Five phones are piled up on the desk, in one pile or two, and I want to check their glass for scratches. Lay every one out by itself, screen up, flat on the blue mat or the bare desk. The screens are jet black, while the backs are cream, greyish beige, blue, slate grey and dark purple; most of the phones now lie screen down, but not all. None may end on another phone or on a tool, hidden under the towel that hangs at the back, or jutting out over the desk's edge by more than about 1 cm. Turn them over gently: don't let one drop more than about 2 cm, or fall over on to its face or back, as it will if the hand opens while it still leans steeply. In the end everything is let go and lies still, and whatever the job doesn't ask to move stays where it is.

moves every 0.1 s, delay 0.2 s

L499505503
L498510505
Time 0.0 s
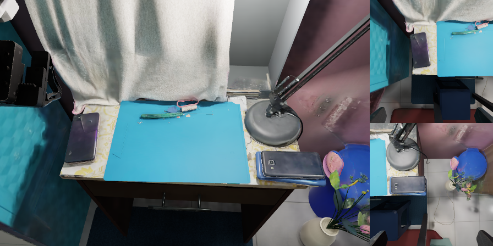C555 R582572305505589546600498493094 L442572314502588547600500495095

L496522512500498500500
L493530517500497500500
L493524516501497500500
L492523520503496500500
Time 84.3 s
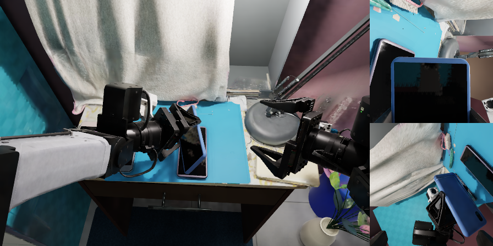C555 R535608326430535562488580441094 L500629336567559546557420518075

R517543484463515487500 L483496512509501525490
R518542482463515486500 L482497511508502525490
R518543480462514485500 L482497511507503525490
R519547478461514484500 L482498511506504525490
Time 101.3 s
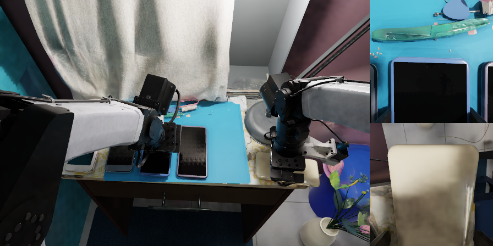C555 R557648322516599498483501402081 L481647341503591542600500494076

R501501499500501500490
R501501499500501500490
R501501499500501500490 L499501498
L499501498
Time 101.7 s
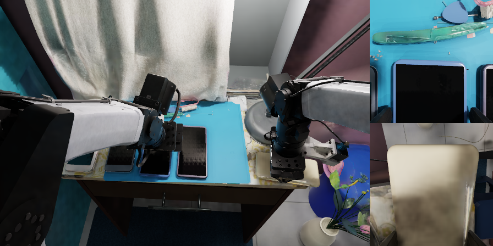C555 R557648322516599498482501402070 L481647341503590543600499495083

L499501497
L499501497
L499501497
L499501498
L499501497
L499501497
L499501497
L499501497
R500499500 L500498498500500500500
R500496501501500500490 L500496499
R500489503504500500490 L500488501502500499500
R499482505506500501490 L501480503504500498500
R499472508509500502490 L503471505507500496500
R498463512512499503490 L504463508510500495500
R494457515515498506490 L506463507510498492500
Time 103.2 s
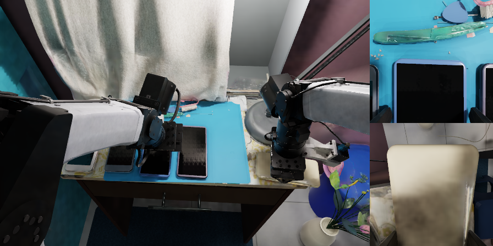C555 R557648321516599499481502402070 L481645341503590544600499495083

R491457515517498508490 L507467506508497488500
R486462512518496513490 L510473504506495482500
R481467511518495518490 L513476503505494477500
R478469511520493521490 L514477503505493473500
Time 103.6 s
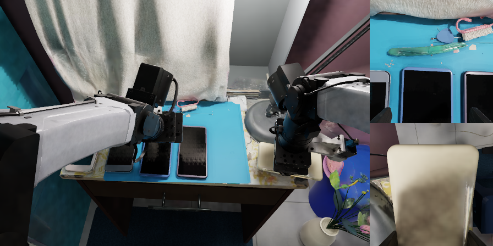C555 R556639323512599512481514403070 L483636343508585552600492497083

R475468514522491523490 L515476504504493471500
R473466516524489523490 L517474505504493469500
R471464519526488523490 L520472505504494468500
R470462521527486522490 L520472505504495468500
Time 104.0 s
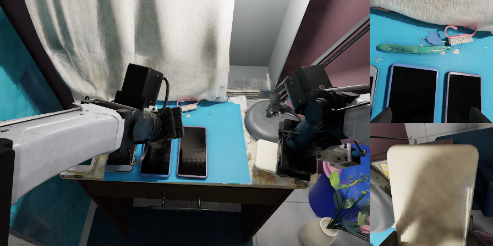C555 R552635320493597524479522405070 L486633342523581554595470505083

R470460521528485522490 L521470505503496467500
R470458522529484521490 L520469506503497467500
R470456522531483521490 L521467505502498467500
R469454521532482520490 L521466504502499467500
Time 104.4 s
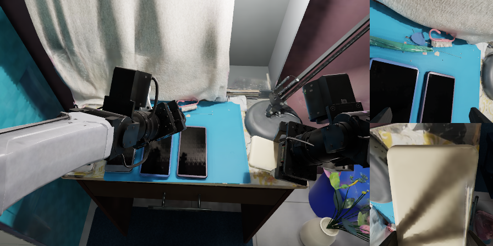C555 R546632320474589538480533408070 L490629342541573555583445512083

R469452521533482520490 L522464503501501467500
R469449522534481519490 L521464503501502467500
R470446522536480518490 L521462503500503467500
R470444521537479516490 L521463502499505467500
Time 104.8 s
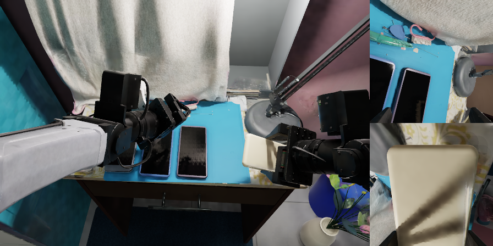C555 R540629321455575548482545413070 L495625342558560555563424516083

R471443519538479515490 L521464501498506468500
R471441517539478514490 L521468499496508469500
R472440516540478514490 L520471498495510470500
R472439515541477513490 L520473496494512471500
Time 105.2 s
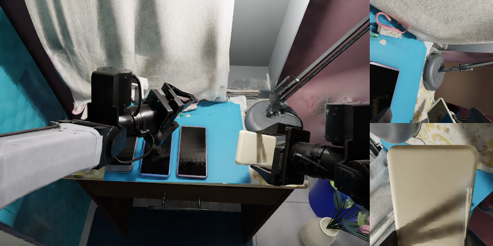C555 R534624322439558554485559420070 L500617342574543552539410519083

R472441513541477511490 L520473496494514472500
R473444510540476510490 L522479493494516475500
R474445508540476509490 L524484492495517477500
R475451506540477507490 L523489492498516481500
